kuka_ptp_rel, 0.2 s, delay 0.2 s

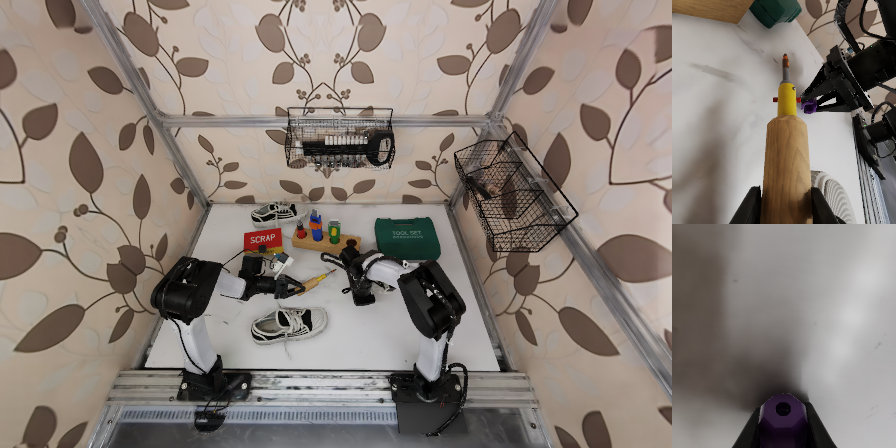R joints 33 107 64 -46 0 113, 268 -129 16, 1 1 -100, -98 -17 -1, 27. L joints -13 111 37 25 66 -3, 294 79 56, 6 -95 -30, -65 -27 72, 30. Camera -123 -57 912, 63 1 -77, 1 -100 -1

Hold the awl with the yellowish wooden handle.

R: PTP_REL {A1 -0.02, A2 -0.04, A3 0.00, A4 -0.07, A5 -0.04, A6 0.00}
R: GRIP(43.5)
L: PTP_REL {A1 0.00, A2 0.01, A3 0.00, A4 0.05, A5 0.00, A6 0.00}
L: GRIP(0.0)
